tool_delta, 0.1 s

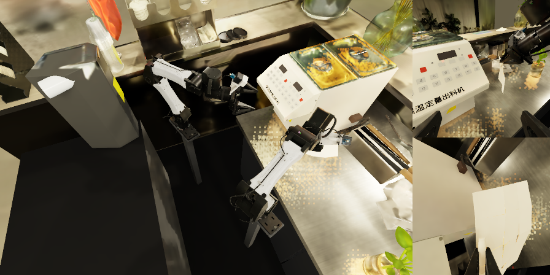R 369 757 502, 54 69 48, -15 64 -75, 9. L 134 691 648, 96 13 -23, -24 5 -97, 95. Camera 1058, -7 82 56, 100 8 0

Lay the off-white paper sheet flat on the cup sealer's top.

R487474457515498508491 L500532508498508497500
